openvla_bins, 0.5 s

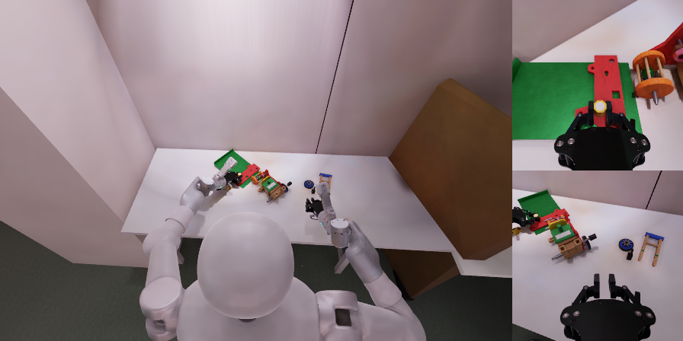R 240 134 1094, -19 -33 93, 98 -18 13, 14. L -95 26 1369, 56 -20 80, 73 58 -36, 18. Camera 1109, -1 -63 -78

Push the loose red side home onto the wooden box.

122 128 130 139 133 112 50 128 117 113 128 128 128 24
